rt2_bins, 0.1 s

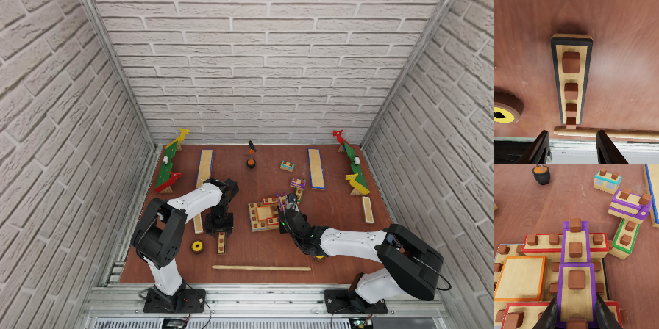R 296 -98 79, 79 11 -60, 12 -99 -1, 31. L 214 162 64, -24 0 -97, 4 -100 -1, 44. Camera -118 65 903, 63 0 -78, 0 -100 0

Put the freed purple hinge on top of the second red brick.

0 128 128 128 128 128 128 255 128 128 128 128 128 128 134
